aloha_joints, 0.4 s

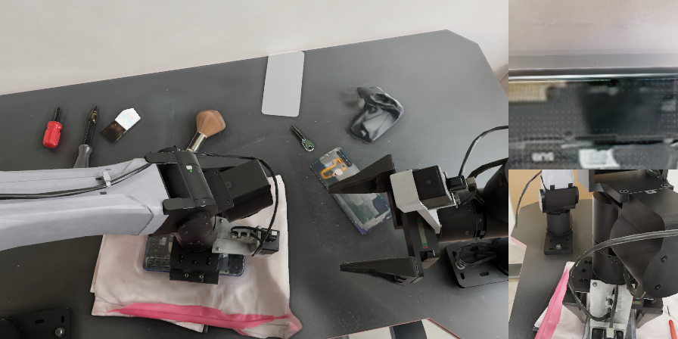R joints 79 40 17 15 -5 -1, 41 -95 209, 11 98 -15, 99 -11 -1, 91. L joints -75 106 71 -54 1 28, 86 86 31, -1 1 -100, -97 22 1, 76. Camera -80 32 667, 42 -7 -91, -16 -99 0
[-1.312, 1.857, 1.231, -0.944, 0.016, 0.485, 0.83, 1.371, 0.703, 0.292, 0.269, -0.080, -0.015, 0.99]

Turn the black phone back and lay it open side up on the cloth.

[-1.309, 1.881, 1.201, -0.883, 0.019, 0.486, 0.67, 1.371, 0.703, 0.289, 0.272, -0.080, -0.015, 1.00]
